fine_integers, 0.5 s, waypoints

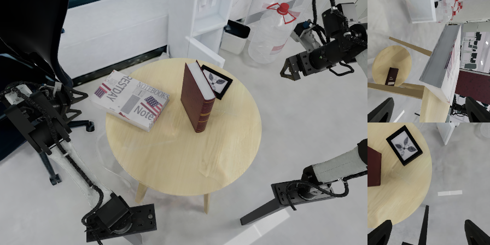R 318 -275 286, 40 12 -91, 26 -97 -2, 94. L 436 427 38, 36 -81 -47, 14 -45 88, 93. Camera -136 211 879, 46 -16 -87, -18 -98 8
31797,-27479,28572,-29738,-3853,-6449,9400,43627,42696,3790,20398,3722,2980,9309

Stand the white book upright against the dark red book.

31776,-27474,28573,-29737,-3855,-6443,9400,44306,42764,1994,18857,3926,2546,9382
